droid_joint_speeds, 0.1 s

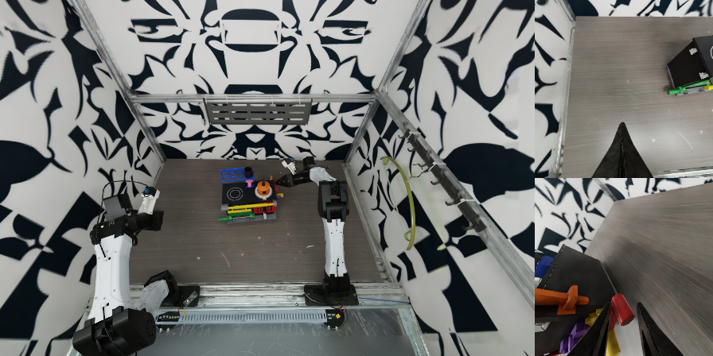R joints 3 141 110 -39 -64 -19, 509 -124 75, 10 90 -42, 62 -39 -68, 34. L joints 24 53 54 -56 18 24, 240 354 210, 62 -6 -78, -10 -100 0, 0. Camera -129 -46 891, 63 -2 -77, -1 -100 1

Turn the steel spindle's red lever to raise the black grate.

[-0.05, -0.03, -0.02, -0.17, -0.04, -0.10, 0.64, 0.00, 0.00, 0.00, 0.00, 0.00, 0.00, 1.00]
